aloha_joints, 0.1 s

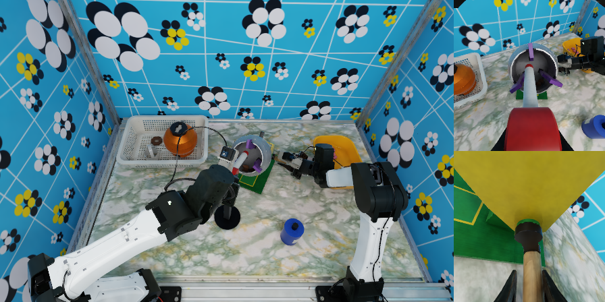R joints 4 122 62 27 -42 -56, 491 -160 42, 57 71 -41, 80 -37 48, 28. L joints -55 64 63 -30 -26 -15, 260 65 284, 79 -37 -48, -42 -91 1, 38. Camera -126 86 876, 62 -2 -78, -1 -100 2
[-0.954, 1.118, 1.100, -0.532, -0.445, -0.271, 0.41, 0.068, 2.134, 1.078, 0.468, -0.728, -0.979, 0.30]

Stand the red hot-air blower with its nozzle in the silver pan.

[-0.954, 1.127, 1.060, -0.575, -0.417, -0.270, 0.00, 0.068, 2.134, 1.078, 0.468, -0.728, -0.979, 0.30]
